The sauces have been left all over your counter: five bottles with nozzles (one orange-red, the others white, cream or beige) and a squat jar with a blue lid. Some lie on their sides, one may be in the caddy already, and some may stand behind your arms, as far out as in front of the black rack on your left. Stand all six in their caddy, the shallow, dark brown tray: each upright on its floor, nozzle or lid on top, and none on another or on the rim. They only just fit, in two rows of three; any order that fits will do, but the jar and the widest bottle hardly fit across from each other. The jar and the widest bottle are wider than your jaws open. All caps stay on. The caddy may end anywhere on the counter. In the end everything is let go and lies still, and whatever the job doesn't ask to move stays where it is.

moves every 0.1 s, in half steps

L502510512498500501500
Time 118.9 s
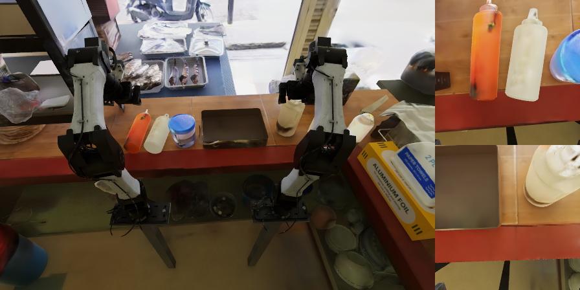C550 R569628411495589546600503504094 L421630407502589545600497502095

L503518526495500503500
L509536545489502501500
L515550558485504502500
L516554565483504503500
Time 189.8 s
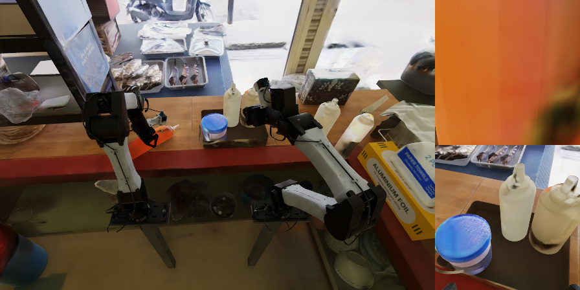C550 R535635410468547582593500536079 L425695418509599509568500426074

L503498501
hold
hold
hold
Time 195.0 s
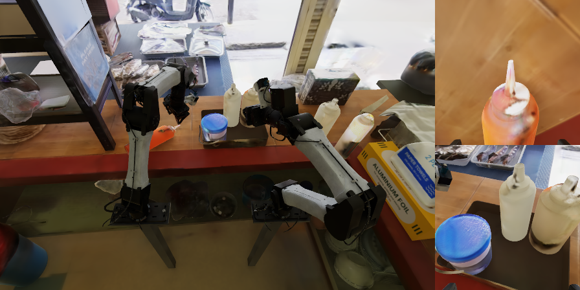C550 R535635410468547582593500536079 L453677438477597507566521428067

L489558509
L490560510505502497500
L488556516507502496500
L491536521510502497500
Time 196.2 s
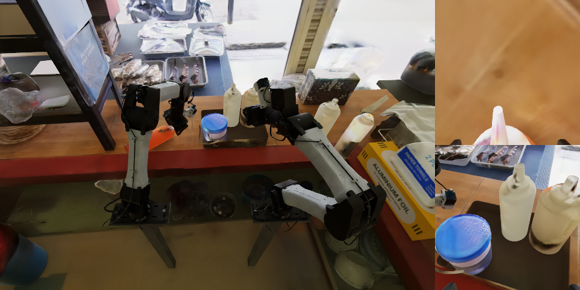C550 R535635410468547582593500536079 L450695438477597508566521428067

L484520500500500500500
L487514501
L489508504
L490506503
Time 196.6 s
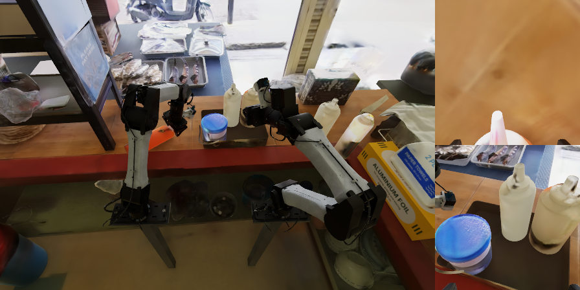C550 R535635410468547582593500536079 L449696437477597507566521428067

L492508502
L492508502
L492506502
L497502502
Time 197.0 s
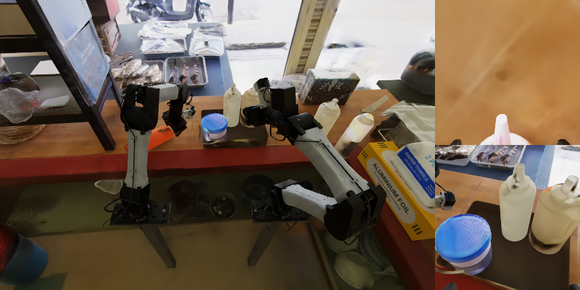C550 R535635410468547582593500536079 L448697438477597508566522428067

hold
hold
hold
hold
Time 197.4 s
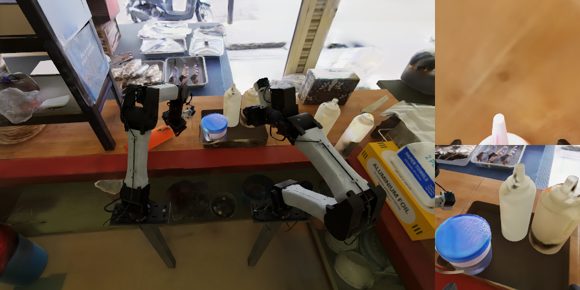C550 R535635410468547582593500536079 L448697438477597508566522428067

hold
hold
L499500498499500498460
L499500498499500498460
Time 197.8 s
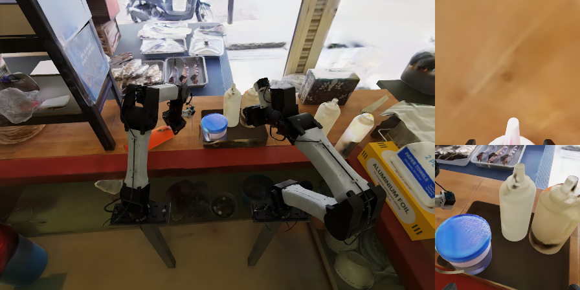C550 R535635410468547582593500536079 L448697439476597509566523428048

L499502494497500499460
L502502495497500499460
L502502495496500498460
L502502495
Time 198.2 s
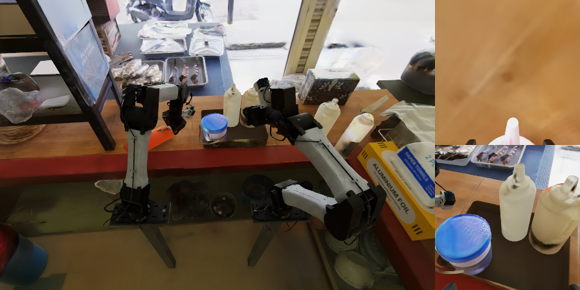C550 R535635410468547582593500536079 L448697439477597509566523428047

L500484491500504496490
L496466489501506493490
L492438486507510487490
L490408487513510483490
L495386496523510476490
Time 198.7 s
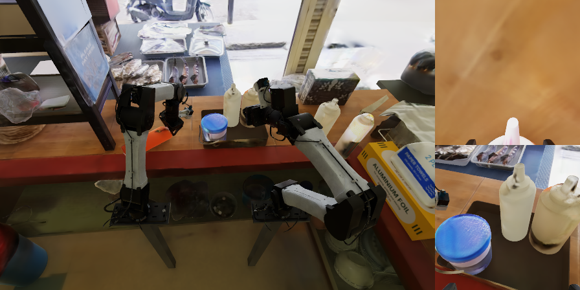C550 R535635410468547582593500536079 L446693435484598508565517426047

L502370508533510472490
L503368510538514469490
L504372511541514467490
L502374512542514465490
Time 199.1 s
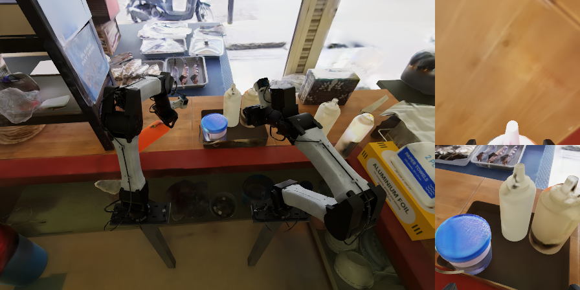C550 R535635410468547582593500536079 L446679434501598519566514426047

L502372515547514464490
L502372515548516463490
L503370514550516463490
L502368515553514463490
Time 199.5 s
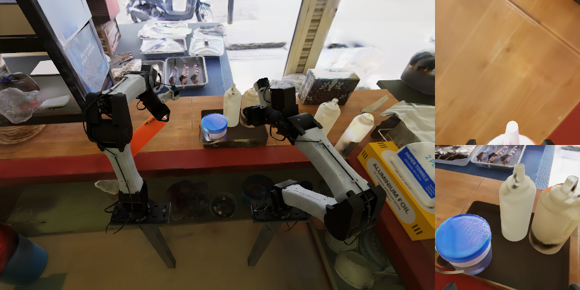C550 R535635410468547582593500536079 L443668432520593531567510426047

L502368515554514462490
L506366519554510465490
L510364526555508467490
L524362539555504471490
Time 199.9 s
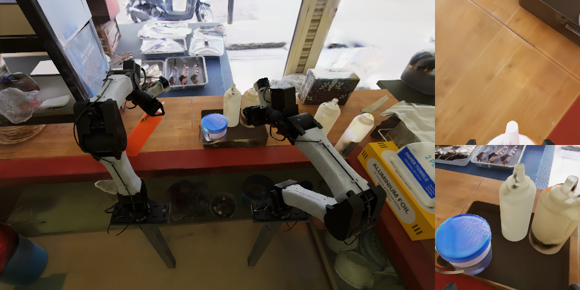C550 R535635410468547582593500536079 L441657431535584542569508428047

L535358549556502473490
L546352557554500474490
L537368550549500481490
L540356555554498481490
